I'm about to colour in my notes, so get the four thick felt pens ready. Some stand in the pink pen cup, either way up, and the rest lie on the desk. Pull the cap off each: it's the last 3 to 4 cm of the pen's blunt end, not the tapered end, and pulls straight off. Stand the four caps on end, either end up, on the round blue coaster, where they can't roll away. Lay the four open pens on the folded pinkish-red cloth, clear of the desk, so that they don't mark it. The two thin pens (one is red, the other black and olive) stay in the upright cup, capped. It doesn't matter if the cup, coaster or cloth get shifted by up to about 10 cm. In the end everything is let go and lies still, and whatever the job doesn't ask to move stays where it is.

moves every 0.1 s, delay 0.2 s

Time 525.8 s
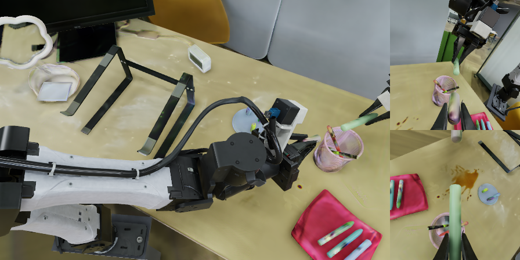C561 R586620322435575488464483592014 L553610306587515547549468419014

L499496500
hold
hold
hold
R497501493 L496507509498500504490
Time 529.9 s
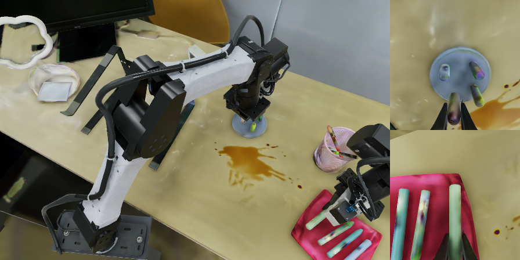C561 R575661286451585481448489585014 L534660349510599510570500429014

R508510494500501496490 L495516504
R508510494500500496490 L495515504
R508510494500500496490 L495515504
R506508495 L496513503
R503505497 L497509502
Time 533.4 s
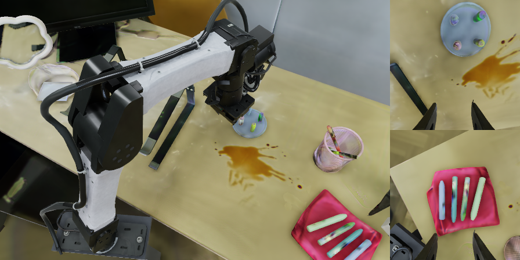C561 R593644276457588479448495585041 L520644339506600506571500429041

R495486506503499505500 L500486498503500497500
R495487506503500505500 L500487498503500497500
R495487506503500505500 L500486499503500497500
R495487506503500505500 L501486499503500497500
R496490504502499504500 L501488500503500498500
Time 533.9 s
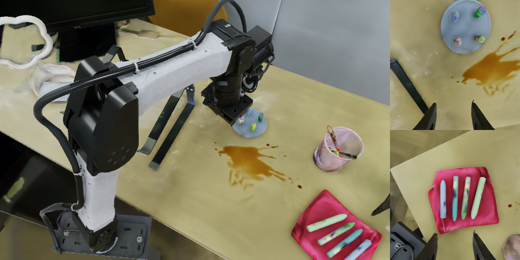C561 R593643276456588480448493585041 L519643338506600506571500429041

R497494502 L501493500
R499498501 L501497500
L500499501
hold
hold
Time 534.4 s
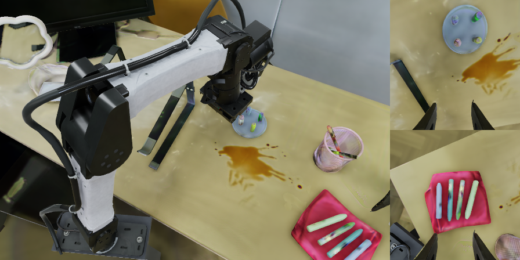C561 R592640278453586481448490585041 L519640339508599508571500429041

hold
hold
hold
hold
hold
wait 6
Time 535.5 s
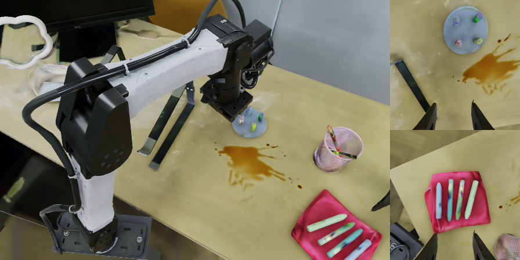C561 R592640278453586481448490585041 L519639339508599509571501429041

done
